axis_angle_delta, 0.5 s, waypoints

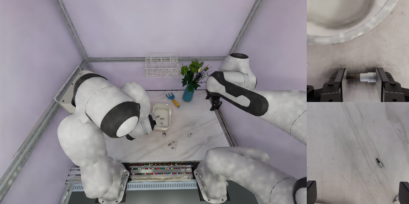R 335 -308 319, 1 0 -100, -100 1 -1, 85. L 301 99 20, 3 -12 -99, -95 -31 1, 31. Camera -117 53 893, 63 -1 -77, -1 -100 0

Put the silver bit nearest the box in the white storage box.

left position: 0.0 1.0 6.0; rotation: 0.89 -0.31 -0.34 0.6; gripper: 0.0
